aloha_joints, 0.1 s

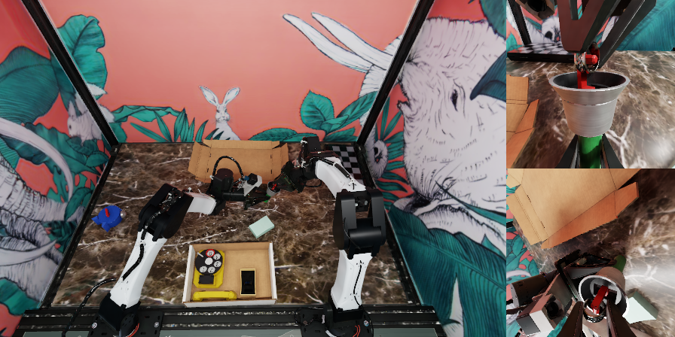R joints 7 111 88 -45 -36 43, 426 -156 119, 22 62 -76, -42 -64 -64, 20. L joints -32 145 88 39 54 14, 424 -121 42, 5 -98 -17, -100 -6 1, 21. Camera -126 -58 870, 64 -1 -77, -1 -100 0
[-0.559, 2.524, 1.538, 0.688, 0.937, 0.243, 0.22, 0.121, 1.939, 1.532, -0.785, -0.630, 0.755, 0.21]

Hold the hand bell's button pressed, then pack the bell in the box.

[-0.559, 2.524, 1.538, 0.688, 0.937, 0.243, 0.00, 0.118, 1.950, 1.536, -0.778, -0.629, 0.754, 0.17]
